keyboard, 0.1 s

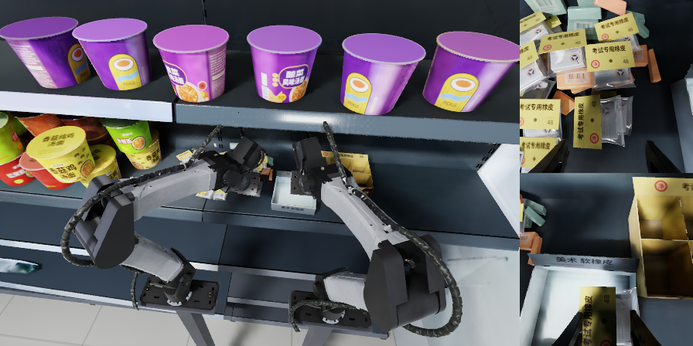R 137 596 553, 7 75 65, 100 -1 -9, 42. L -43 611 569, 12 78 61, 97 2 -22, 71. Camera 657, 0 70 71, 100 0 0

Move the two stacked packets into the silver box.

R> x42 L> x1
